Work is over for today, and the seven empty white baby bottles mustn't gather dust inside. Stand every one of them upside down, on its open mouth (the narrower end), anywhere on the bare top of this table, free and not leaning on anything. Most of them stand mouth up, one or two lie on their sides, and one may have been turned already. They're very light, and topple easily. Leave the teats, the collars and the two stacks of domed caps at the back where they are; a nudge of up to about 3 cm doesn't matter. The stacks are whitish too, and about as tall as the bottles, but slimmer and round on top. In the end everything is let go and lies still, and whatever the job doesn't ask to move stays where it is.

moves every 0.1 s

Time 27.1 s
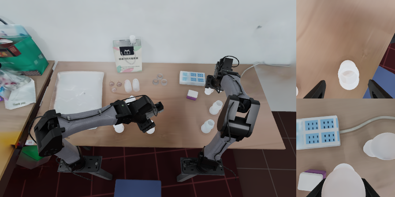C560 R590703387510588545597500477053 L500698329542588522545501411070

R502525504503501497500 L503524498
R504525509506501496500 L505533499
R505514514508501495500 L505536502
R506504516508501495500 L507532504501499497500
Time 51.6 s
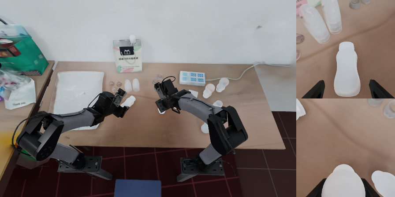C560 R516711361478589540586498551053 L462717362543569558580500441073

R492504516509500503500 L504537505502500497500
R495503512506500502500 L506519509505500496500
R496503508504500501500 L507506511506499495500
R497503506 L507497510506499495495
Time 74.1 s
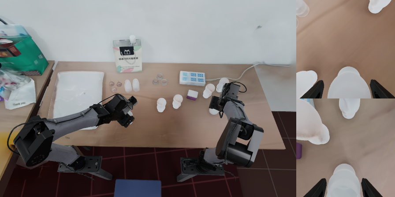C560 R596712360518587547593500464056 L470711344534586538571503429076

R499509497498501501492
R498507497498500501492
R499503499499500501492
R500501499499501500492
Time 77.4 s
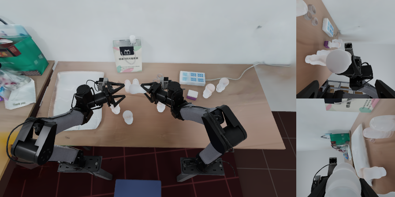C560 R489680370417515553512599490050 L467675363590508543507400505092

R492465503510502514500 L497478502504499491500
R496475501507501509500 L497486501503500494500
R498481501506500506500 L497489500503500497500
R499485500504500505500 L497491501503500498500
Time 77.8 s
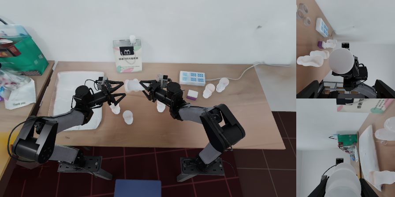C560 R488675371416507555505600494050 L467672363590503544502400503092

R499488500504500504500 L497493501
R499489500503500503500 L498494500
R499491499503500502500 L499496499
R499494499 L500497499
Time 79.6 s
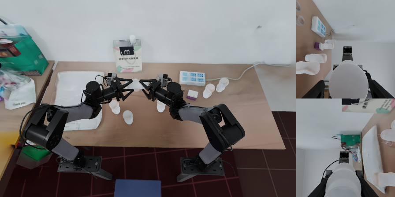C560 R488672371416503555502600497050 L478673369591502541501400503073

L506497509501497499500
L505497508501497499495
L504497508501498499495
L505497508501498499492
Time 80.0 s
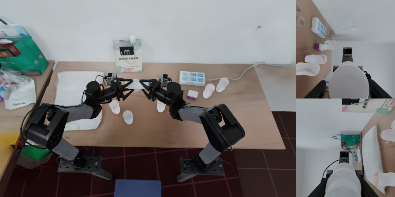C560 R488672371416503555502600497050 L478673369591502542501400502068

L505497507501498500492
L504497505501498500492
L502498503501499500492
L500501502500499500492
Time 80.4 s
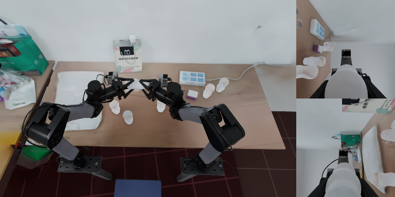C560 R488672371416503555502600497050 L479672371590501543500400502056

L500501501500499500492
L500499501500500500492
L500499501500500500492
L500499501500500500495
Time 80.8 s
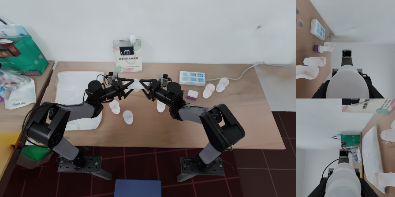C560 R488672371417503555502600497050 L479673371590501544500400502053

L500499501500500500495
R500499500500500500533 L500499500500500500506
R500499499500500500533
R500499499500500500520
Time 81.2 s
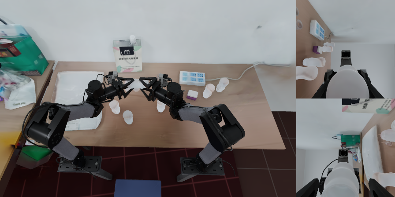C560 R488672371417503555502600497081 L479672371590501544500400501053

hold
R504500498 L500502499
R507501495 L499502499
R518501491499500497500 L500502499
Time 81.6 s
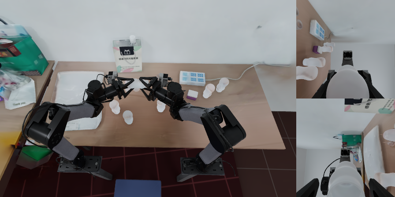C560 R488670370416502555501600499082 L479672371590501544500400501053

R527503486498499494500
R539502487498499486500 L496502497500500501500
R545504487497498479500 L493503496501501502500
R547507487495496471511 L491506493503503508500
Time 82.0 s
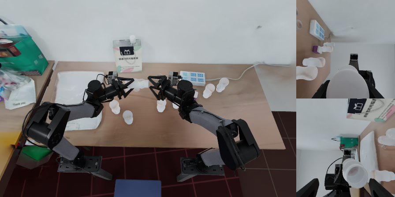C560 R501665368419509558512599501084 L479672371590501544501400501053

R546507488493495467510 L490510490506505514500
R546507488492494465506 L494513489510509523500
R548513484489493463500 L501514489515513529500
R551519479487493463500 L507516490517516535500
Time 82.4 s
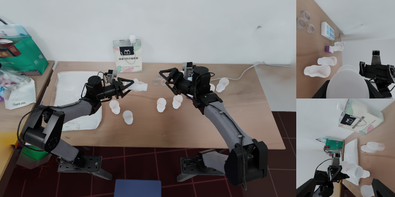C560 R517657369427532561542591502091 L478676372590517541521403492053

R553519476486493463500 L509522489517517538500
R554517473487493464500 L508529486516517541500
R555515473487494464500 L508533484516517542500
R558517475487495464500 L505537486515516543500
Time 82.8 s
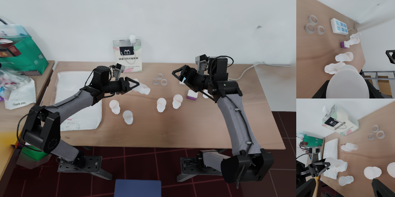C560 R535652365442556560570571502091 L483678371585541533551419469053

R560518476486496464500 L502542489514515544500
R561517474485496464500 L501546491514515546500
R560513472486496464500 L499545491514514546500
R560510469486496465500 L497542492514514545500
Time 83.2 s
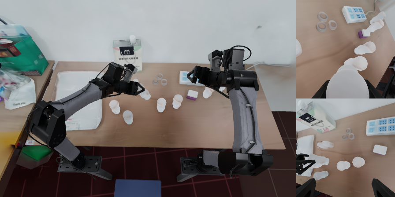C560 R554650361466574558591542500091 L488686370567567531571451450053

R561508467487497465500 L495539494515514545500
R557508469487497468500 L492538496513512541500
R551508472487497472500 L490537497512510536500
R538510479488497479500 L487532497508507528500
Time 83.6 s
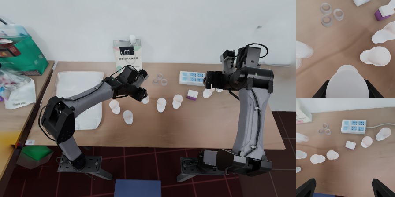C560 R570647353490582556599512499091 L490695368545583534575485436053

R528510485489498484500 L487526499506505522500
R518511490491498490500 L489517500503503515500
R513510493492499494500 L492511500502502510500
R510510496493500497500 L494508499500502507500
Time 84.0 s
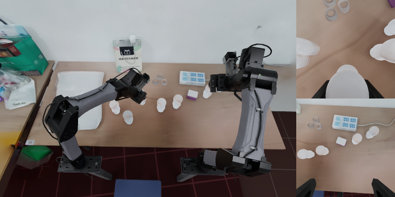C560 R575648351498585553600501501091 L488699369535586537575498434053

R507509497494500499500 L495507498499502505500
R505508498494501500500 L496507497499501504500
R504508498494501501500 L496507497498501504500
R504508499495501501500 L496507496498501504500
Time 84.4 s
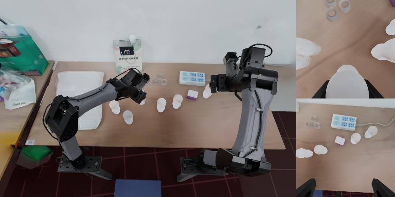C560 R576647350499585553600500501091 L487700369534586537575499433053

R504509499495501501500 L497507496498501503500
R503509500495501501500 L498505497
R501506500496500501500 L499502498
R500504499
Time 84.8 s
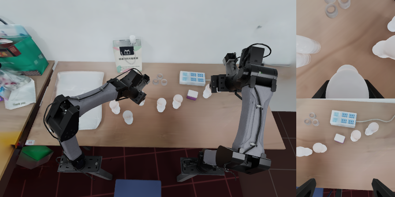C560 R576650350499587549600501501091 L487701368533587536574500433053

hold
hold
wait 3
L500509500501500500500
L501518501502500500500
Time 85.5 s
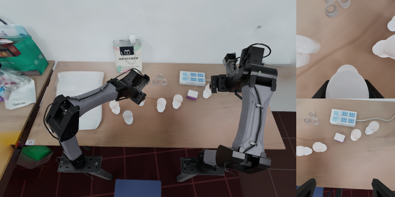C560 R576650350499588548600501501091 L487701368532588536574500433053

L501526501503500500500
L501531501503500500500
L502523503504500499500
L503514505504500498500
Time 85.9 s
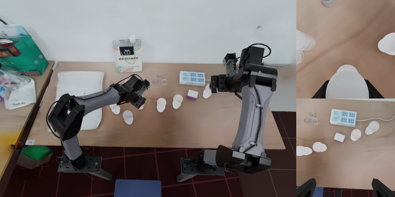C560 R576650350499588548600501501091 L486710367530588535574502433053

L504504506504500497500
L503501505504500497500
L502502503503500498524
L500503502502500499524
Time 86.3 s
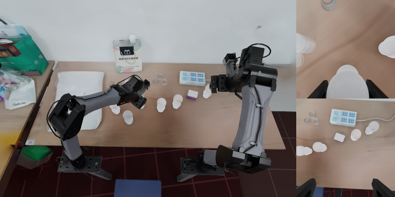C560 R576650350499588548600501501091 L487710368532587537574502433069

L500502502501500499514
L500502501
L500497501
L500492501
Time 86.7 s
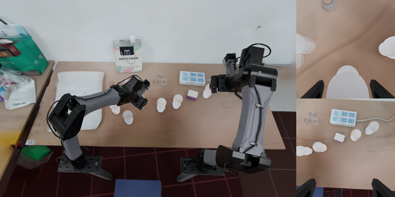C560 R576650350499588548600501501091 L487711368532587538574502433076

L497477501501499499500
L493463501501498499500
L479447501501494499500
L466432502502491498500
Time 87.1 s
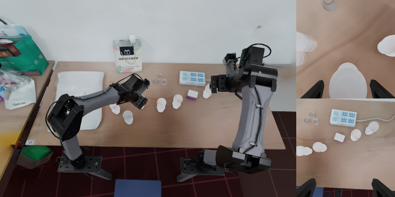C560 R576650350499588548600501501091 L485706367531588537574502433076

L447428501502485498517
L432432500501481499517
L424442496499480500509
L422448492498480500500
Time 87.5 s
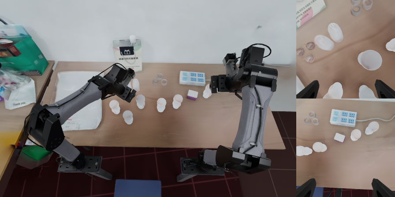C560 R576650350499588548600501501091 L466688369525586544584503446092

L422450488497480500500
L423450486498480500500
L424449484498481499500
L424451482498482499500
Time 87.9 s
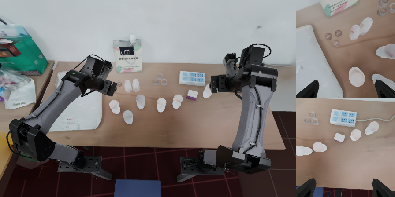C560 R576650350499588548600501501091 L442675369514586548594503466092

L426452477498483499500
L429454472498485499500
L433455466498487499500
L436455462498488498500
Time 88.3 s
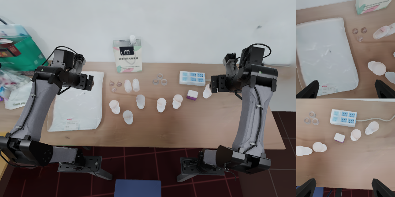C560 R576650350499588548600501501091 L416663365502586550599505487092

L446460462498490498500
L455465463498492497500
L472474468498497497500
L484479473498499496500
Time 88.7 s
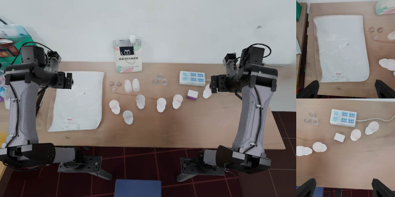C560 R576650350499588548600501501091 L399654359494587549600506501092

L496485479499502496500
L501488483499502496500
L504491487499502496500
L506491489500502496500
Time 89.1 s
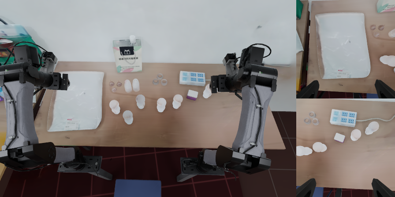C560 R576650350499588548600501501091 L397652356495587548600506500092

L506492491501501496500
L506493491500501496500
L505493492501501497500
L504493493501501497500
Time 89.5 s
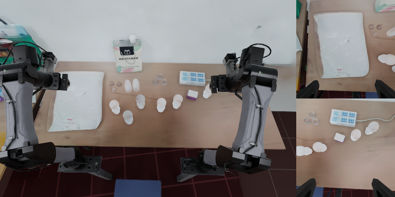C560 R576650350499588548600501501091 L398652355497588548600504499092

L503495495
L502495496
L502496497
L501497498
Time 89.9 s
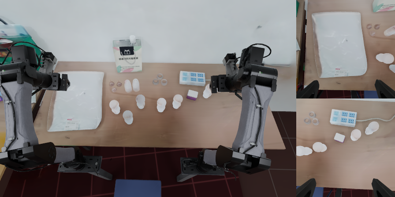C560 R576650350499588548600501501091 L399651354499588548600502499092

L500497498
L500499500
hold
hold
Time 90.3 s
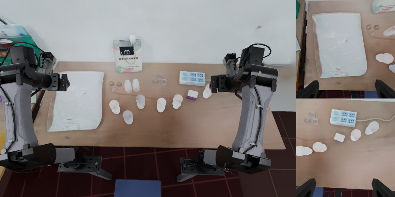C560 R576650350499588548600501501091 L399650354499587549600502498092

hold
hold
hold
hold
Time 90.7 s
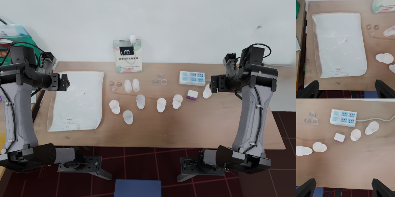C560 R576650350499588548600501501091 L399650354499587549600502498092

hold
hold
hold
hold
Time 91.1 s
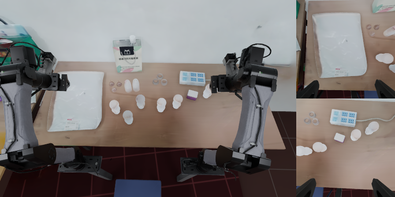C560 R576650350499588548600501501091 L399650354499587549600502498092

hold
hold
hold
hold
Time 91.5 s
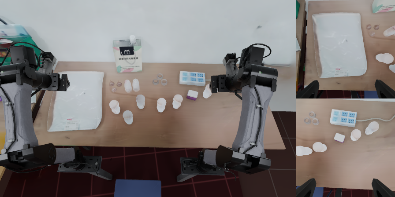C560 R576650350499588548600501501091 L399650354499587549600502498092

done
